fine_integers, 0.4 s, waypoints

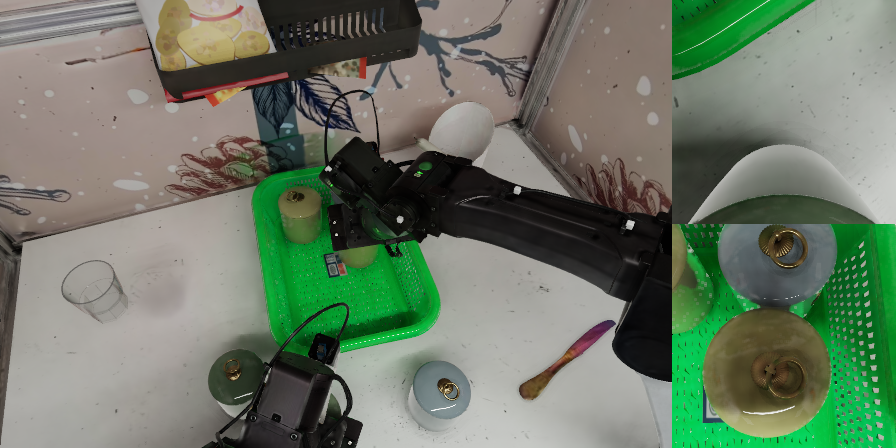R 467 -60 148, 54 -9 -84, -15 -99 1, 86. L 233 110 91, 38 -31 -87, -64 -77 0, 80. Camera 68 131 717, 58 -19 -79, -32 -95 0
46669,-6046,14787,29544,-2135,8752,8602,23261,11028,9123,27098,-9847,7173,7986

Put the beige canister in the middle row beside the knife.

47678,-5256,13121,29338,-2918,8736,8679,23225,11057,8741,27284,-9814,6908,6342
